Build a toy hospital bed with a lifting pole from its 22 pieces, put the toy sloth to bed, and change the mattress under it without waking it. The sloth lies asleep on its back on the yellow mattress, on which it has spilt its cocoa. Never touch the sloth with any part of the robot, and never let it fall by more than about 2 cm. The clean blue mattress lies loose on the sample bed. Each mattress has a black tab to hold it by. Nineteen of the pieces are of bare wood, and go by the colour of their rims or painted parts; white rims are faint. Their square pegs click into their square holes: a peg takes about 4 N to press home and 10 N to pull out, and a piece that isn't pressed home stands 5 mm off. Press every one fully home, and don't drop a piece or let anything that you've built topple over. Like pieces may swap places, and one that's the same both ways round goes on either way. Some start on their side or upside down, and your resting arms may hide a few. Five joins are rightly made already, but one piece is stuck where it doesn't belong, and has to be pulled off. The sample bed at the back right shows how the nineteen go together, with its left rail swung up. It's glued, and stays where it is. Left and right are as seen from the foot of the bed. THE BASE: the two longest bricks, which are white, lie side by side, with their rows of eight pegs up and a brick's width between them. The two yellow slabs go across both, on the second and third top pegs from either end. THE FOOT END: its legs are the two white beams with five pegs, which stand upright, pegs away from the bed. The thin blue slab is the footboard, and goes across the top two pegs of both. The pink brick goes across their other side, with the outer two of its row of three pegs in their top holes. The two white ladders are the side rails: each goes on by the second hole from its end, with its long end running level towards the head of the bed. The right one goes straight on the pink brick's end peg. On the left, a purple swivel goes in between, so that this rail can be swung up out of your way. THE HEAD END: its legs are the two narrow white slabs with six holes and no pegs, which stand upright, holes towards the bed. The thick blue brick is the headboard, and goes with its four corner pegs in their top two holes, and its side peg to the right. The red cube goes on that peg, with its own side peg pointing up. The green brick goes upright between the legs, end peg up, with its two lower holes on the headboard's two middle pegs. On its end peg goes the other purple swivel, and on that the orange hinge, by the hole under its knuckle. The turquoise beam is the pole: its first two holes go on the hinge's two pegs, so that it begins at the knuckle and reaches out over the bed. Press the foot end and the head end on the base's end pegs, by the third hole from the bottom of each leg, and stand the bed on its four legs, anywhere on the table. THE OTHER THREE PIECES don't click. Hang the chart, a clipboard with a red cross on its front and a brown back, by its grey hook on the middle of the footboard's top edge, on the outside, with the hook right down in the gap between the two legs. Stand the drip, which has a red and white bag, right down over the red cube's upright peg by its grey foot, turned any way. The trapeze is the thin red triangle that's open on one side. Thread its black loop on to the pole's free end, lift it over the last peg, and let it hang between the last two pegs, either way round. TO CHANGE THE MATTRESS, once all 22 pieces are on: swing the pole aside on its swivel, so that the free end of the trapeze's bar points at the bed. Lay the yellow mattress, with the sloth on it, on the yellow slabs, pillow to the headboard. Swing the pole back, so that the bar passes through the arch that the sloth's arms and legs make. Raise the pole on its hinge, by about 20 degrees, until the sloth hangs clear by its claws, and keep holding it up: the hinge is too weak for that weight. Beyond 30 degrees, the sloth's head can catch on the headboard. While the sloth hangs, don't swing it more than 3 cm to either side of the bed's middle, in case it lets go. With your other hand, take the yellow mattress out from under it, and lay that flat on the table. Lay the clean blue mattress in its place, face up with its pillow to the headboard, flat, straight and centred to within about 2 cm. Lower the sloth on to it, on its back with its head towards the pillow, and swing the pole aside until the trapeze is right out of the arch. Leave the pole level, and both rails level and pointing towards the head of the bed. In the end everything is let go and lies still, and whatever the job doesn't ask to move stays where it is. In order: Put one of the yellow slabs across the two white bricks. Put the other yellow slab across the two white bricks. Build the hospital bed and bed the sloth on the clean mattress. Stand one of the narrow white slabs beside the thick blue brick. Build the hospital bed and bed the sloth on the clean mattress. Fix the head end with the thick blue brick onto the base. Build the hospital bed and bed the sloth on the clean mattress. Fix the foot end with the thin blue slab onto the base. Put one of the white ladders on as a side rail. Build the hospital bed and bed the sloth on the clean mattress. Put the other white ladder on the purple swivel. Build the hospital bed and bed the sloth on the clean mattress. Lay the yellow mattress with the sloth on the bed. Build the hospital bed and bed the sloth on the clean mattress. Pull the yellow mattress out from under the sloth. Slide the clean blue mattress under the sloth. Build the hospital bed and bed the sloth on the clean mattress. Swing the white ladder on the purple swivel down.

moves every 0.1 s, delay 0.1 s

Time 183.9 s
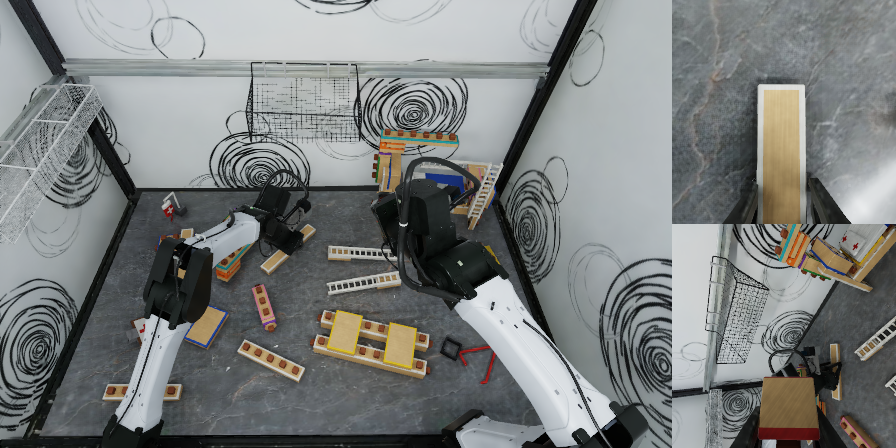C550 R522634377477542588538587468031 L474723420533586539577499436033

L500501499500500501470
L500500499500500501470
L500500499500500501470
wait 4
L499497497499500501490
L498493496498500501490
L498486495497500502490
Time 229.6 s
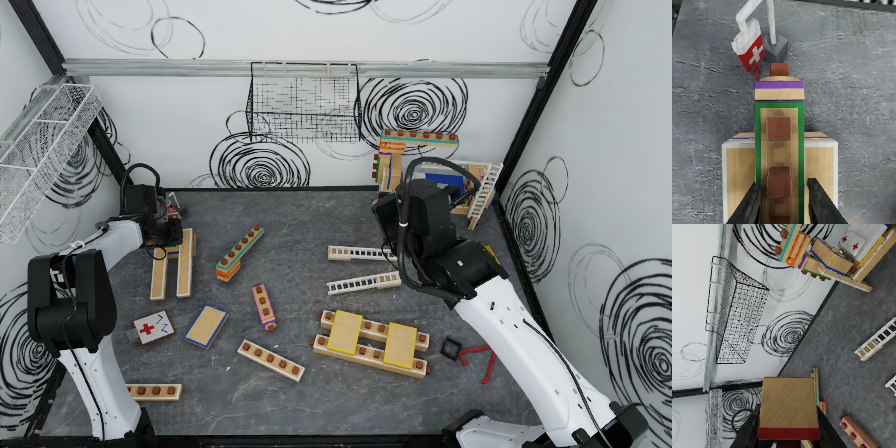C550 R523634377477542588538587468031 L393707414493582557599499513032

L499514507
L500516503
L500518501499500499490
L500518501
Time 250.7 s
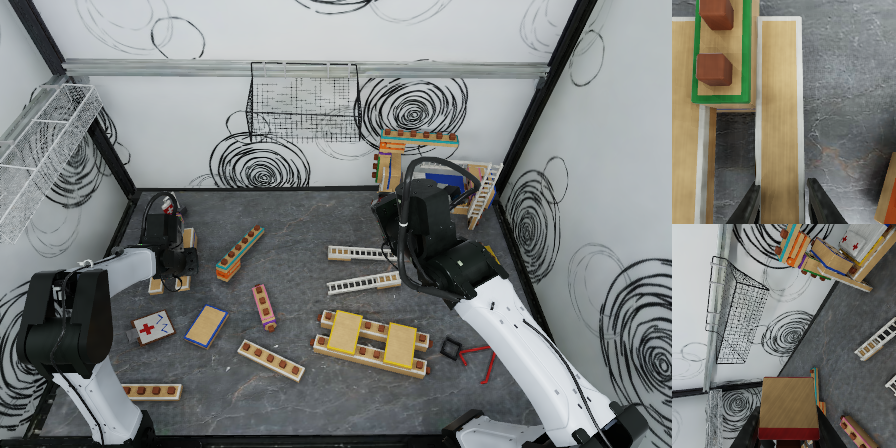C550 R523634377477542588538587468031 L404715395492586551599500515032

L501501499499501499470
L501501499499501499470
L500501499
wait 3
R496507500498494493490 L501496497497501499490
R492513500497488485490 L500492494496500499490
R488519500495484480490 L500482493495500500490
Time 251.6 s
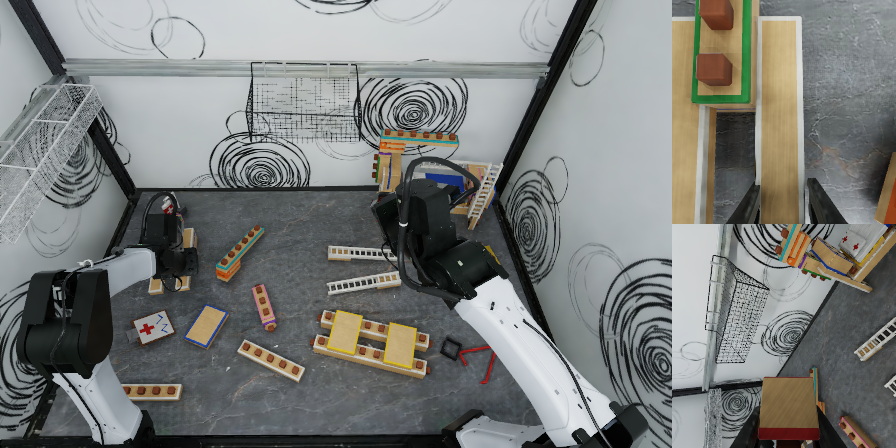C550 R522635377477543587541586469031 L404715395492586550599500515032

R486520500495482479490 L500473492495501500490
R485521499495479477490 L500460494498501501490
R484522497495477476490 L501447498501502502490
R484523497495475476490 L502431503506504504490
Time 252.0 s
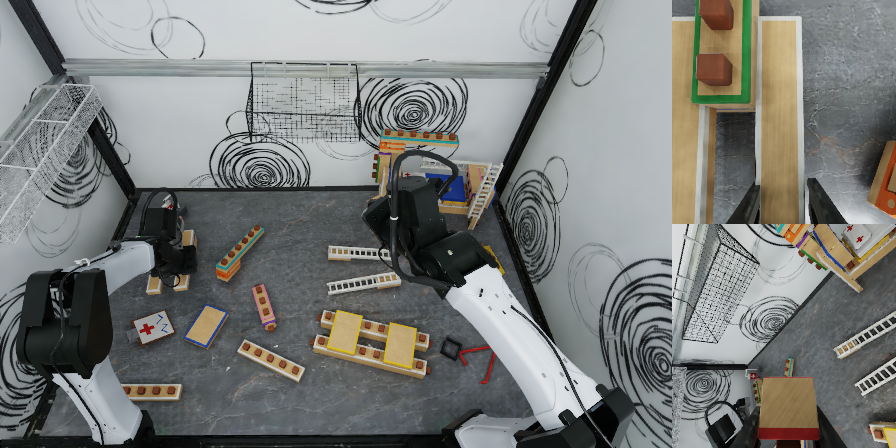C550 R519641378473553581561574473031 L405712393493590544599501514032

R484525496494474476490 L503416512513506506490
R484525495494472477490 L505402516518508508490
R484524495495472478490 L507395514520509510490
R485524493495471479490 L508389508521509511490
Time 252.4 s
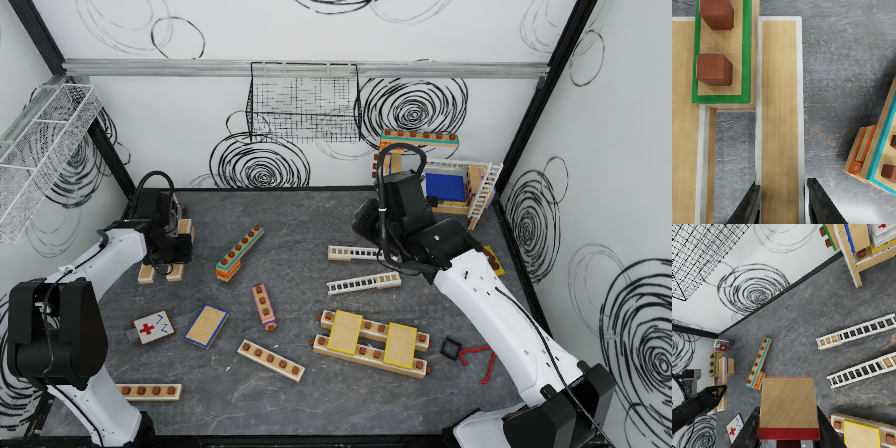C550 R514648378468564570581557486031 L406697394493589546600503509032

R485524492495470480490 L507386502521509511490
R486524491495469481490 L506384493521508512490
R486524490495469482490 L505383486522507512490
R486524489495468484490 L505385477522507512490
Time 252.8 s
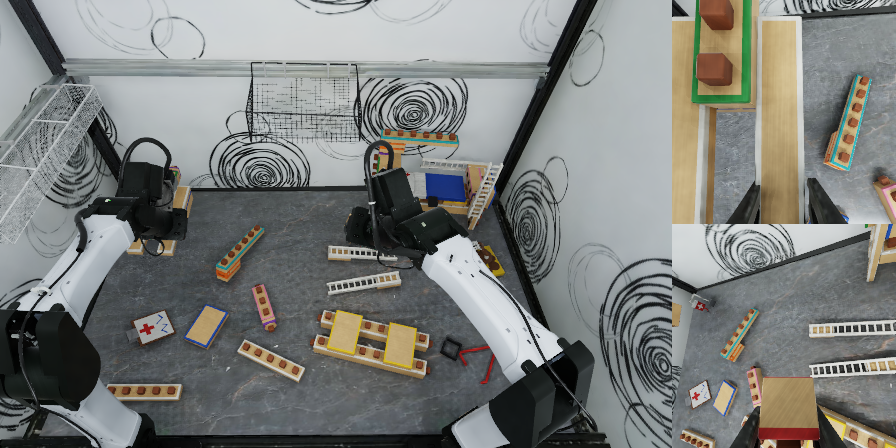C550 R510656378464573558592539507031 L409671395492581558599510500032

R486523488495467485490 L504386470522507511490
R486523487495466487490 L501388463523506511490
R487522486495466488490 L500391457523506511490
R487522484495466489490 L497395449523505512490
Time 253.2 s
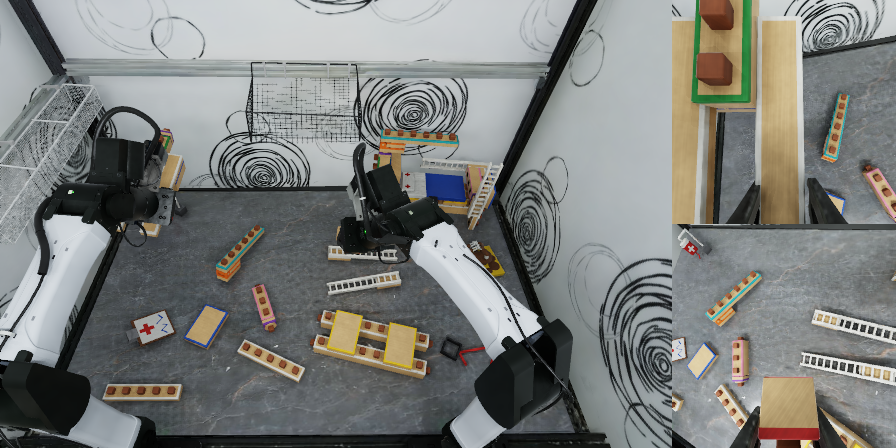C550 R507663376461581544591526533031 L412644388491571569598519493032

R488521483494465491490 L496399443523505512490
R488521482494465493490 L492405436522505514490
R488521481494464494490 L489410431522505515490
R488520480494464496490 L484417425521505519490
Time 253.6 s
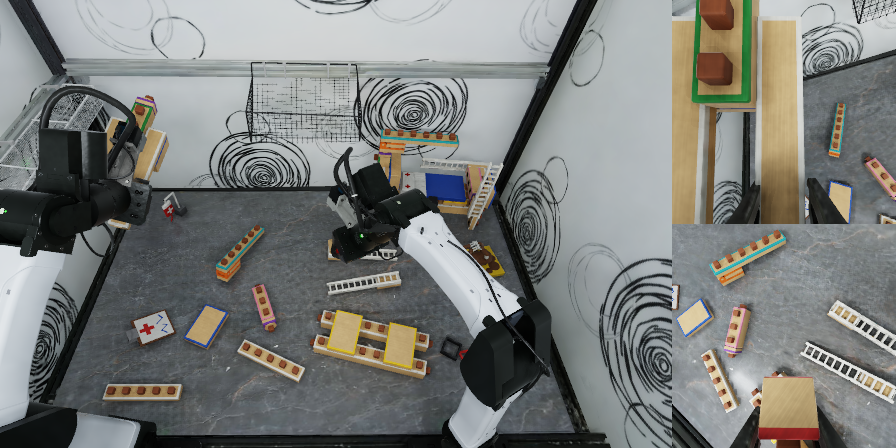C550 R503669374458586528579519559031 L413620373490559580594531489032

R487519479494463498490 L479423422520505522490
R488517478494463500490 L474433422518504529490
R488516477493464502490 L470442424516504535490
R488515476493464504490 L472458443511503538490
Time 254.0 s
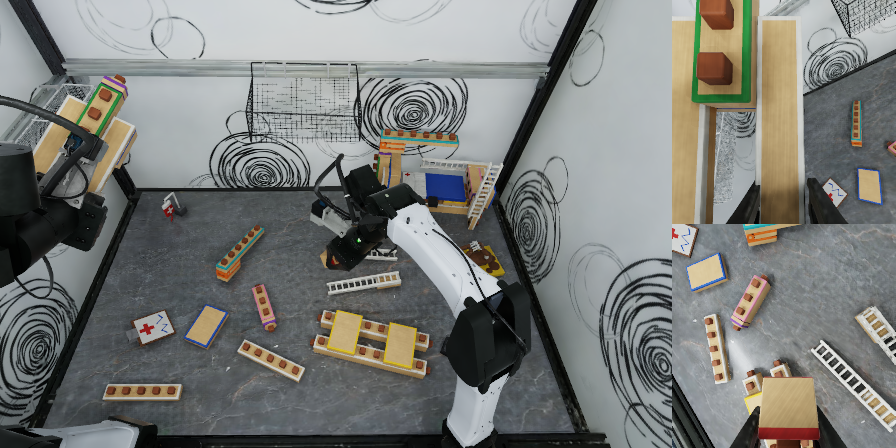C550 R500675371455589511556518581031 L410602351486545588584553486032

R488514476493464505490 L473470462506502540490
R488513475493464507490 L478483486501500539490
R488511475493465509490 L483489499498500538490
R487510474492466512490 L491497513495500537490
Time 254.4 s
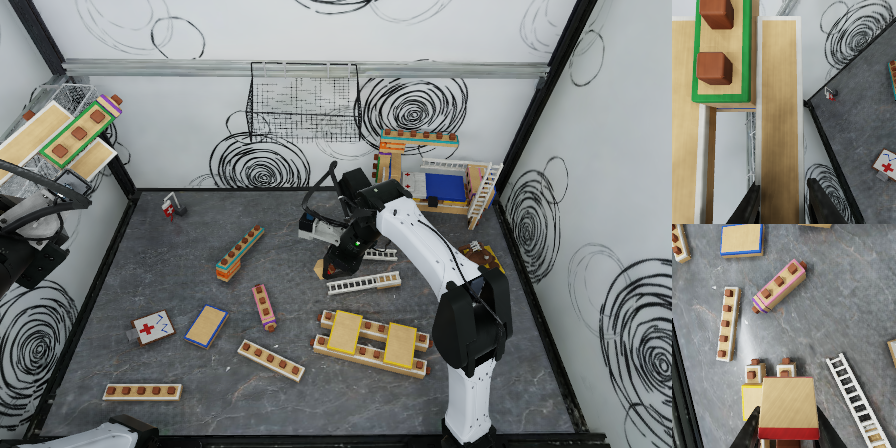C550 R497680368453588494526521594031 L404597340477538589556580480032

R487509474492467513490 L496501520494501536490
R487508476492470514490 L499504525493501535490
R487506477492472515490 L501503527494501534490
R486506479492477514490 L503504528495502533490
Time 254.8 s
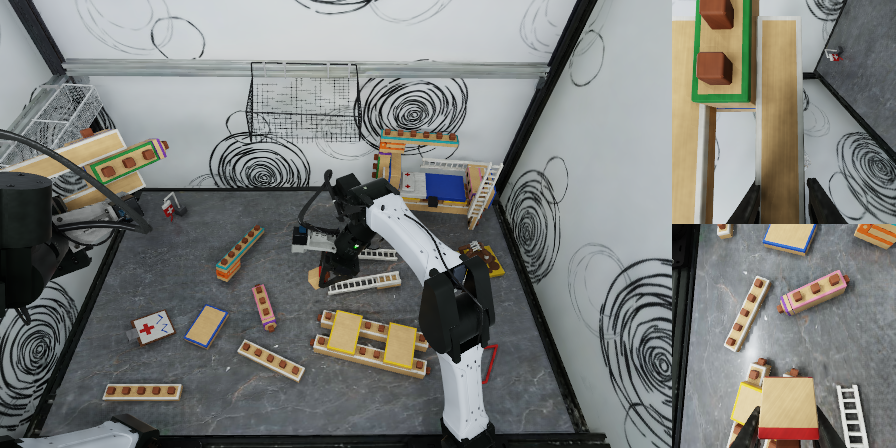C550 R493684365449583478495522597031 L405606347466545582519589459032

R485505481492482513490 L505505527495502532490
R484505481491489509490 L506507524495503530490
R482504481491494506490 L509508524495504530490
R485501482491497503490 L513514523494507529490
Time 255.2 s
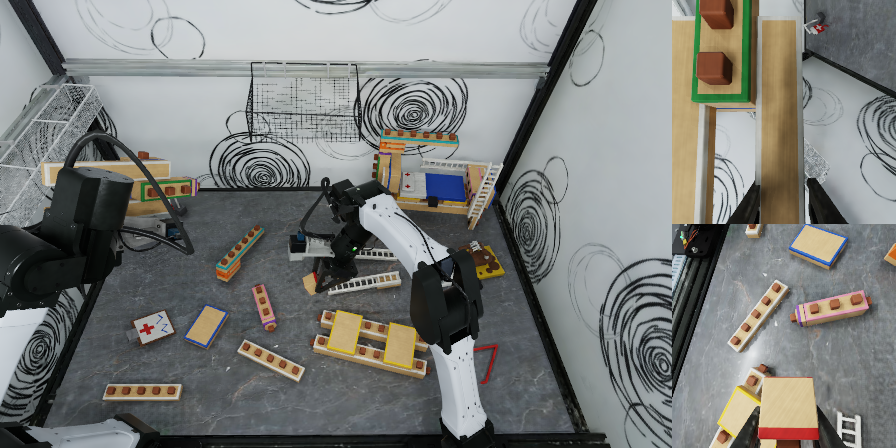C550 R490687364447579469477522595031 L409618356456548576482579441032

R489500483491498502490 L517518521493509528490
R494500486491499502490 L523523518493512526490
R497500488491500502490 L528527516493515524490
R497500488491500502490 L537537510493519518490
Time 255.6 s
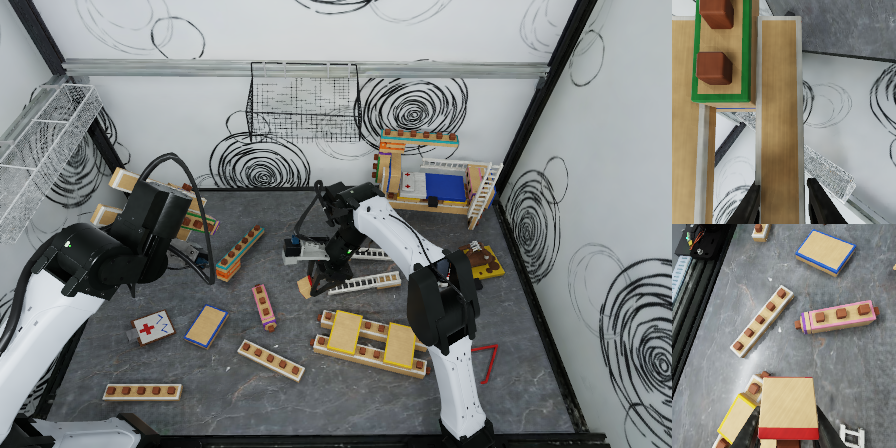C550 R488687362447578468475521594031 L417633362453549573451554432032

R497500488491500501490 L544543505493522513490
R497500488491500501490 L552545495494524502490
R497500488491500501490 L557544487494526493490
R497500489491500501490 L554538479495525487490
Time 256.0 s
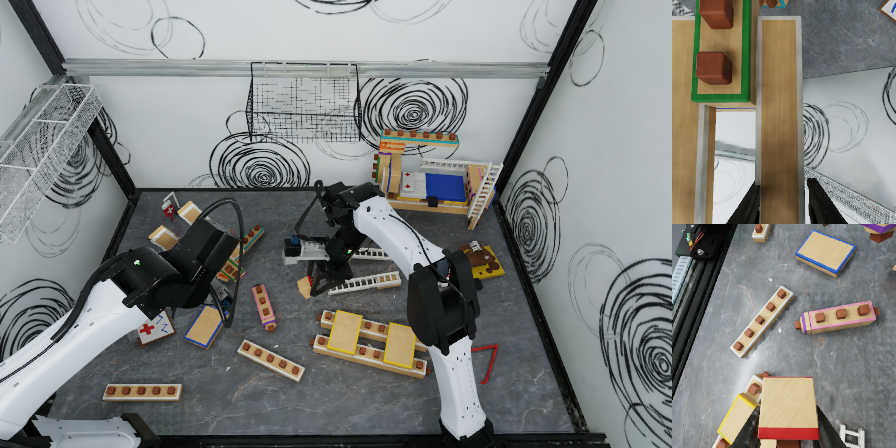C550 R488687362447578468475521594031 L431655362463556574426529440032

R497500489491500501490 L550533474495523484490
R498500489492500501490 L541524474497520484490
R498499490493500501490 L536519475497517485490
R498498490493500501490 L529512480498513486490
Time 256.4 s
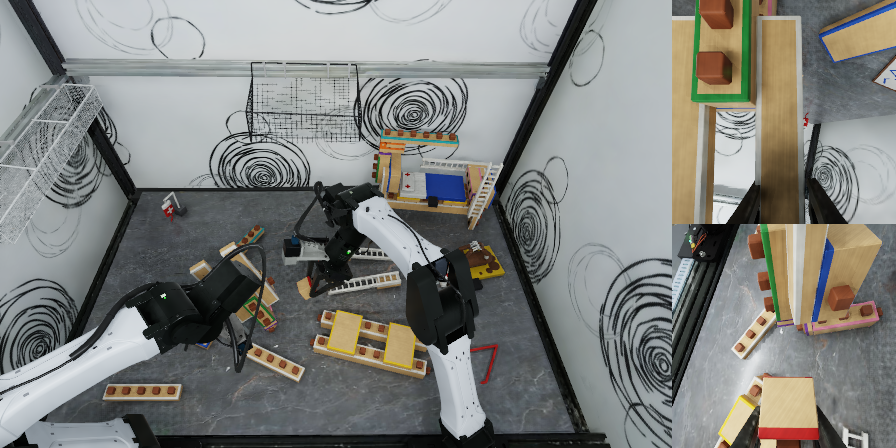C550 R488688362446577467475523594031 L444672352484569571414526455032

R498498490493500501490 L524507484499510488490
R498498490493500501490 L517497492502506489490
R499499490493500501490 L511490497504503490490
R499499490494500501490 L507484501506500490490
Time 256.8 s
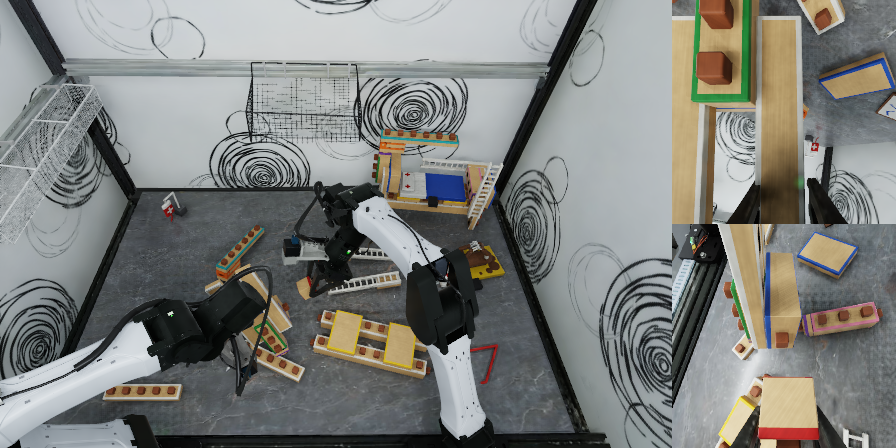C550 R487688362446577466474523594031 L450680346494574567411527463032

R499499490494500500490 L506482503507500491490
R499499490494500500490 L505483503506499492490
R499499490494500500490 L505484502506499492490
R499499490494500500490 L504484502506499493490
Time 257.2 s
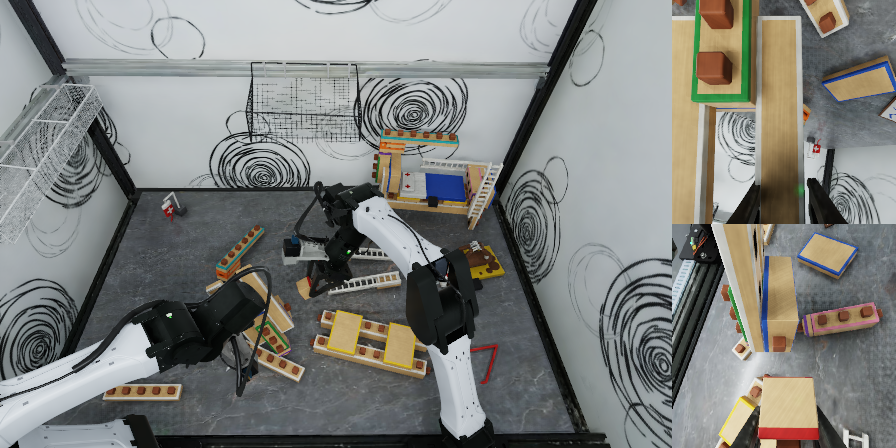C550 R487687362446577466474523594031 L450679346496574567411528464032

R499499490494500500490 L504484502506499493490
R499499491494500500490 L504484502506499493490
R499500493495500500490 L503484502506499493490
R500501495496500500490 L503484503506499493490
R500501497 L503484503506499493490
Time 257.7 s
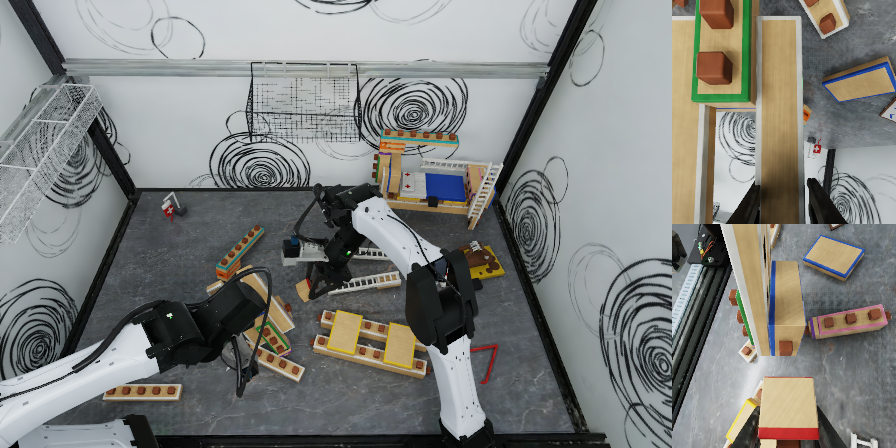C550 R487687360446576464474526593031 L451679346496574567411528464032

R500501498 L503484503506499493490
R500502499 L503484503506499493490
R500502499 L503484503506499493490
L503485502505499493490
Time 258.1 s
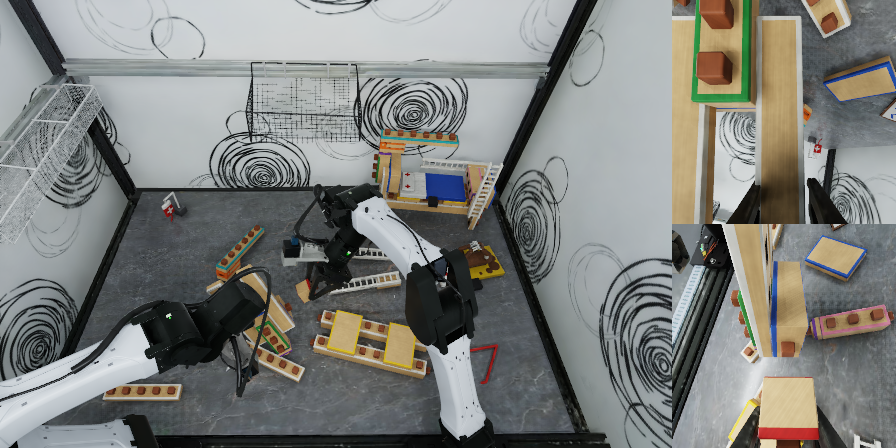C550 R487687360446575463474527593031 L451679346497573568412530464032

L502489502504499495490
L502494502502499497490
L502497502
L501497501
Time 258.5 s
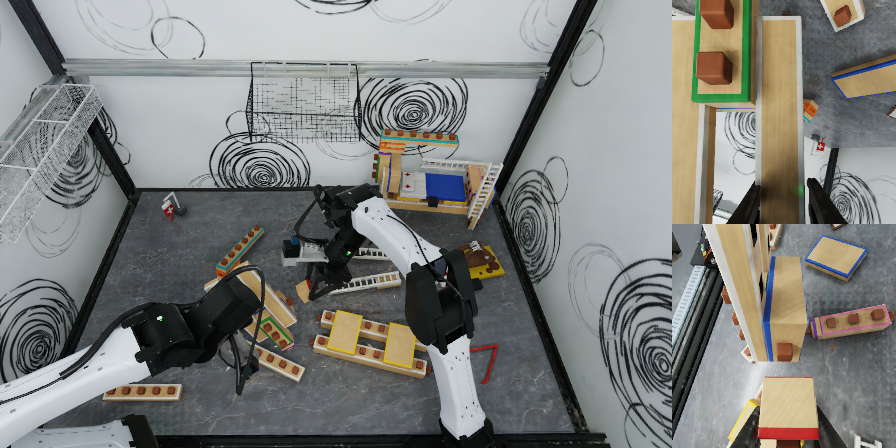C550 R487687360446575463474527593031 L451676346500572570413534465032

L502497502
L501497502
L501497501
L502497501
L502497501
L501497502
L501497502
L501497502
L501497502
L501497502
L501497501
L501497501
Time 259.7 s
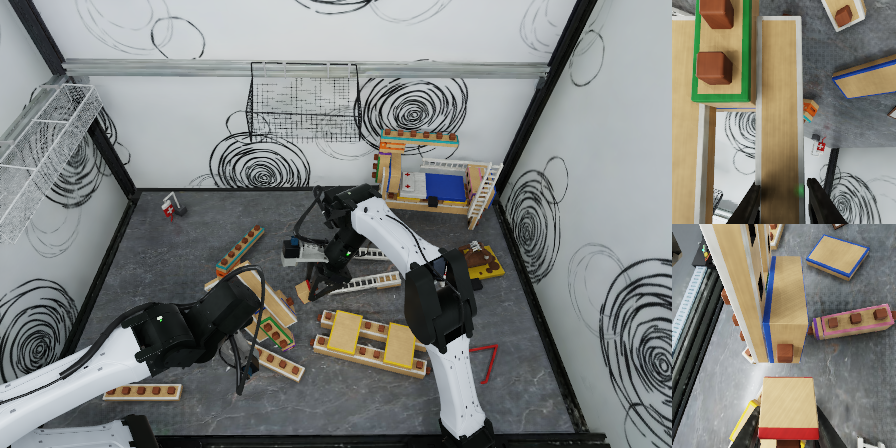C550 R487687359446575462474528592031 L451676347500571570413535465032

L501498501
L501498501
L501498501
L501498501
L501498501
L501498501
L501498501
L500498501
L500498501
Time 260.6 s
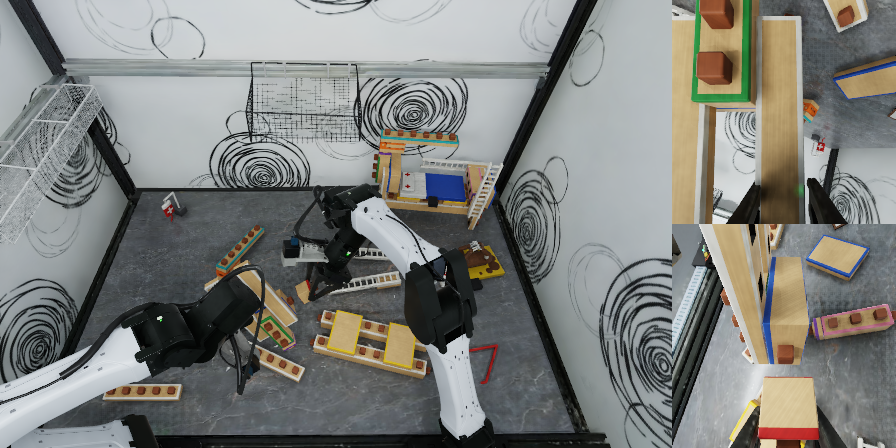C550 R487687359446575462474528592031 L451676347501571570413535465032

L500498501
R500500499500500498490 L500498501
R500499498500500496490 L500498501
R499499498500500496490 L500498501
R498501497500500495490 L500498501
R497504497500501496490 L500498501
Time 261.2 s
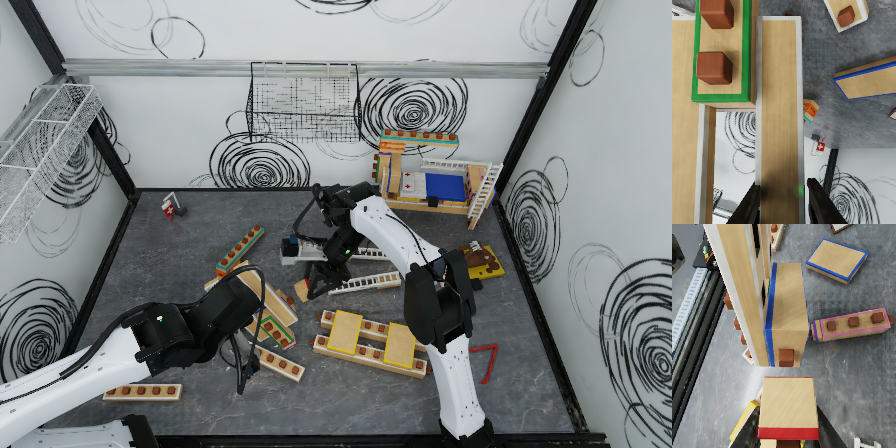C550 R486686359446575462474528592031 L451676347501571570413536465032

R497506498500501496490 L501498500
R497507498500501496490 L501498500
R497508499501501496490
R497508499501501497490
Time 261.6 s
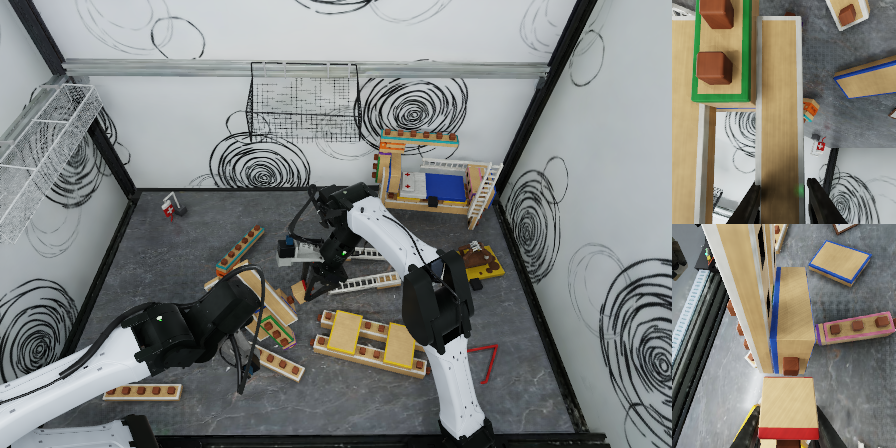C550 R485686358446575461474529592031 L451676347501571570414536465032

R497508499501501497490
R499509500501501497490
R499509499501501497490
R500509499500500497490
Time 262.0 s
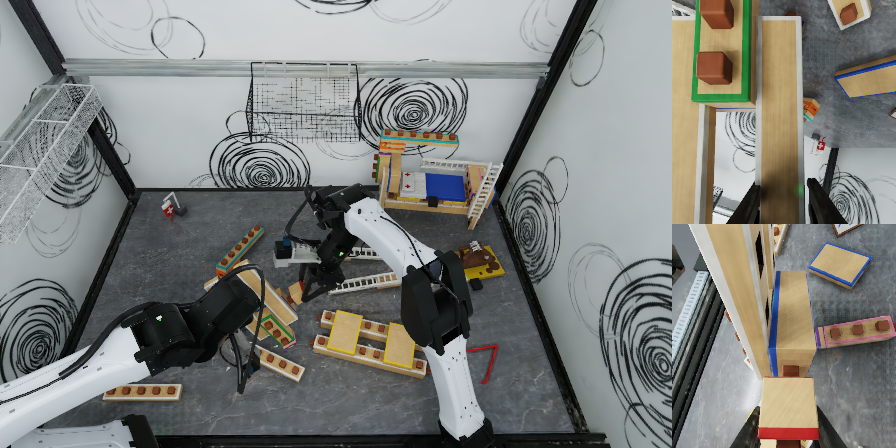C550 R483686358446575462474528592031 L451675347501571571414536465032

R500508499501500497490
R501507500501501497490
R501507500501501497490
R501507499501500497490
R501507499501500497490
R501507499501500497490
R501507499500500497490
R501507499501500497490
R501507499501500497490
R501507499501500497490
R501507499501500497490
R501507499501500497490
R501506500500501497490
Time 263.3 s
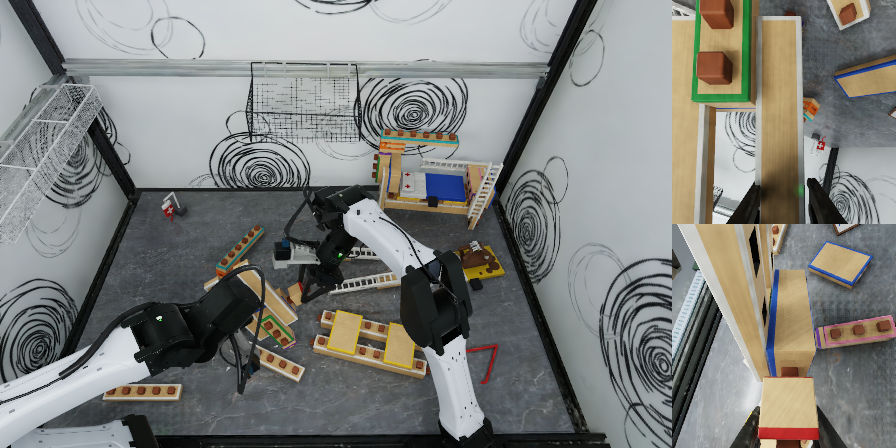C550 R483687358447575462474528592031 L451675347500571571414536465032

R501503500
hold
hold
hold
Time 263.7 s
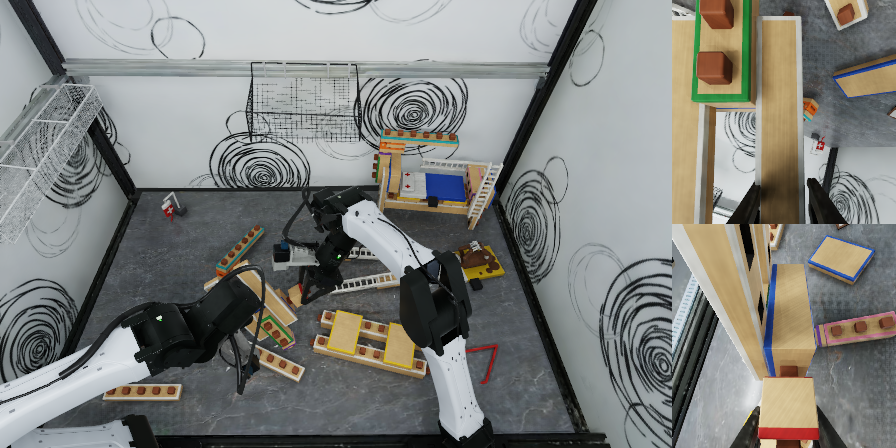C550 R483688358448576462475529592031 L451675347500571570413535464032

hold
R501501501501499499490
R499501500
R498501500
